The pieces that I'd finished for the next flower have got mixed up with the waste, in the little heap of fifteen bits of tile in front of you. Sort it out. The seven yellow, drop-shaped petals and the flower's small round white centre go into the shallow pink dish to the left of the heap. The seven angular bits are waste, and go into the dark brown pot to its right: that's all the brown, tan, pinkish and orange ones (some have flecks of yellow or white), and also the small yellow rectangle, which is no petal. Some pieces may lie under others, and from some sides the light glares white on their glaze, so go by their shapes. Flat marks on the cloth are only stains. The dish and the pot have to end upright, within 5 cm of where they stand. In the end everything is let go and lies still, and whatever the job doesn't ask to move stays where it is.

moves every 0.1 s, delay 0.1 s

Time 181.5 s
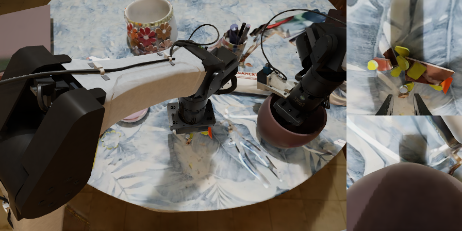C562 R568628311500600500580500561018 L509634307497600498599504513027

L500507499500505500500
L500507500500504500500
L499506500
L499505499
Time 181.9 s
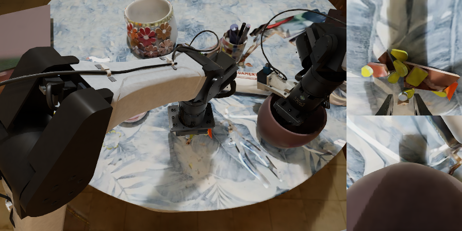C562 R568628311500600500580500561018 L509637307497600498599503510027

L499504499
L500502500
hold
R500497502
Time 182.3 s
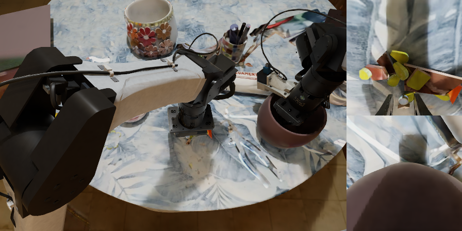C562 R568628310500600500580500561018 L509638307497600498599503510027

R500494503502499500490
R500493505
R500494504502499500514 L499501500500502501474
R500494504502500500509 L499501500500501501474
R500494505502500500507 L500501500500500500492
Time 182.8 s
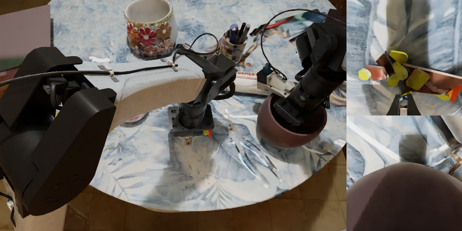C562 R568628310500600500580500561023 L509638307497600498600503508010

R500493505 L500500500500500500491
R500494505 L500500500500500500491
R500494505
R500495504
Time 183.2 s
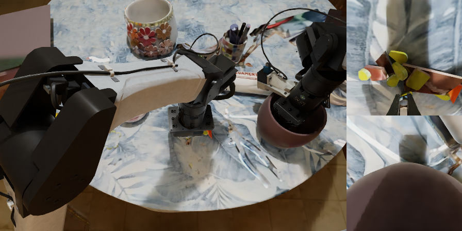C562 R568628311500600500580500561027 L509638307497600498600503508010

R500496502
R500497501
R500498501
R500498501
R500498501
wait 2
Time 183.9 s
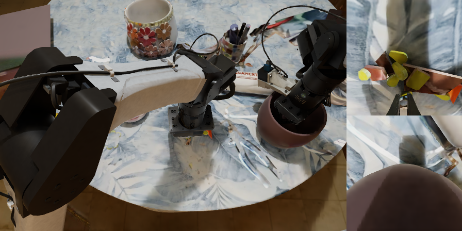C562 R568627312500600501580499561027 L509638307497600498600503508010

R501484501502500500500 L502495502501500499491
R501470503503500500500 L504489504502500498491
R501462506506500500500 L505485505503500497491
R500459506506505500500 L506478506504500496491
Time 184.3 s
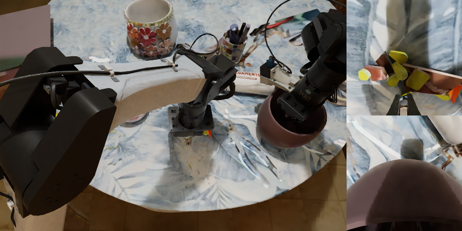C562 R568621312500600502580499561027 L509638307497600498600503508010

R499461501502509501500 L507472506504500496491
R498461500501514501500 L508466508505500495491
R486468499501517501500 L501459513506499495491
R473475497501519501500 L493454518506498494491
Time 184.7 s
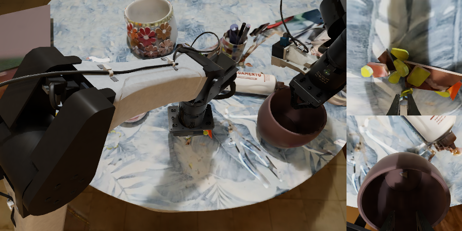C562 R568606311500600505584497554027 L509636306496600497600505508010

R467482496501519502500 L488452521506498494491
R463494494500520502500 L481459523506498494491
R462503491499521502500 L475469521505499496491
R459509488497521501500 L471476516503500498491
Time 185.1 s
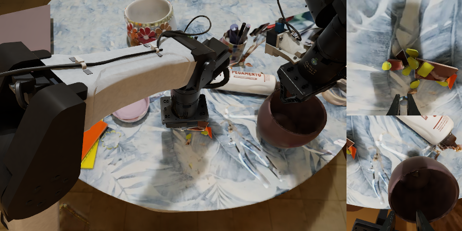C562 R557600310500600507591497541027 L504629310497600498600503509010

R472511489496517501500 L477481510
R474519489494517500500 L477482510503500498491
R472527489493518500500 L476480511503500498491
R464534488492518499500 L472478514504500497491
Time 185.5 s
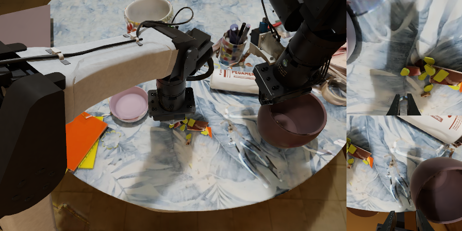C562 R546600308499600507596499528027 L497628312496600497600504509010

R472533490492516499500 L477478513504500497491
R472536490492517499500 L476479513504501498491
R470537490493519499500 L474480513504501498491
R465539487493520499500 L469480515504500498491
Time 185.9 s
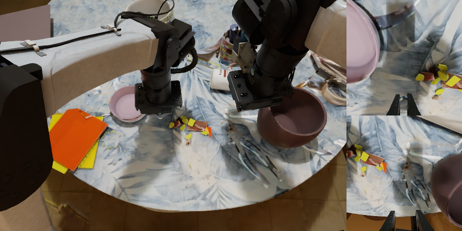C562 R535605307499600506599500515027 L490626316497600497600503509010

R465541485493521499500 L467479517504500498491
R465541485493522498500 L467479517504501498491
R466541485493522498500 L469480517504501498491
R467543485493522498500 L470491517504501499491
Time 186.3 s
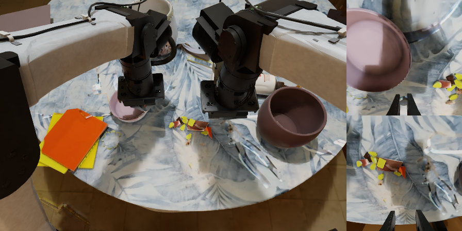C562 R522613305498600505600502499027 L480625321497600497599503510010

R471542485494521498500 L474499515503501499491
R475540485493519497500 L476505512
R481536486493517497500 L480509510500501500491
R488535489494516497500 L485512506
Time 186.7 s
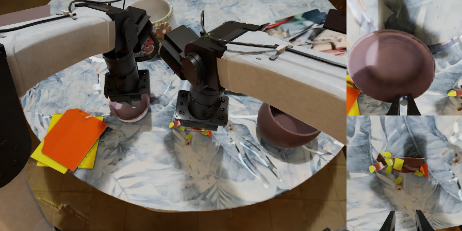C562 R511620303499600504598502483027 L473627324498600497599503510010

R493532491495516498500 L491514504
R498531490495514497500 L493512502
R501531488494512497500 L494509502
R501530488494510496500 L494507503
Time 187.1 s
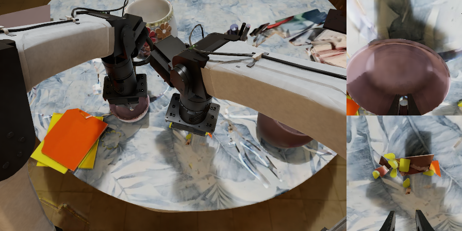C562 R507624303498600505595503470027 L471632325497600496600503508010

R502528489494508496500 L494505503
R502527489494505496500 L496504502501500500491
R504526490494503497500 L498503501
R505526489495502497500 L500502500501501500491
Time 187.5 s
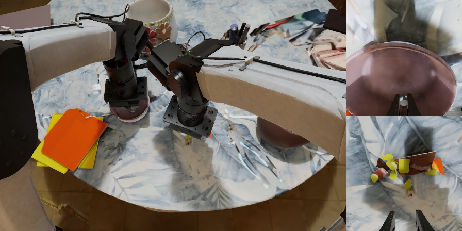C562 R506627303498600504593503463027 L471635325497600496600503508010

R505524489495501497500 L500501501
R505522489494501496500
R504520490494501496500 L498499502
R504520490495501497500 L498498502
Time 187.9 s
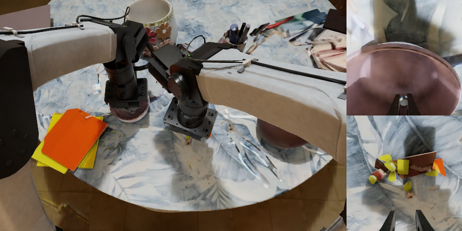C562 R506628303498600504593503463027 L471635325497600496600503508010

R504519490495501497500 L498498502
R503516491495501497500 L498498502
R501510494497500498500 L499498502
R501505497 L500498501
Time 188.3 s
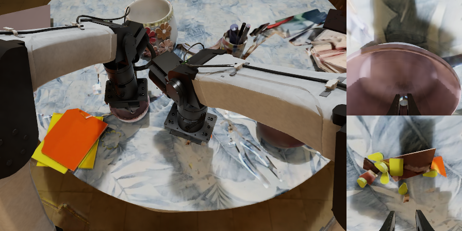C562 R507632301501600501592499462027 L471636325497600497600503507010

R501501498 L500498501
L500498501
L500498501
L500498501
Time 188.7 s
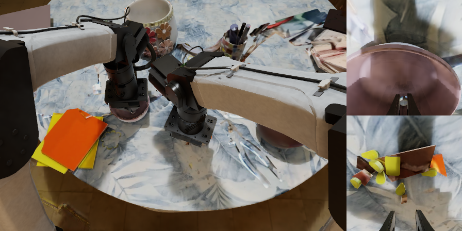C562 R508633300502600499592498462027 L471636325497600497600503507010

L501498501
L501498501
L500498501
L500498501
L500498501
L501498501
hold
L500498501
hold
L500498501
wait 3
R499504499
R498508498
R498509496
R499507496
R500508498
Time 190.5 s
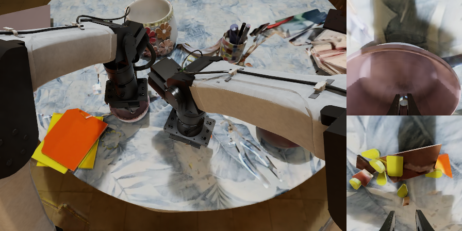C562 R507635300501600501593499463027 L471636325497600497600503507010

R501509499
R501511499
R502511498
R502510498
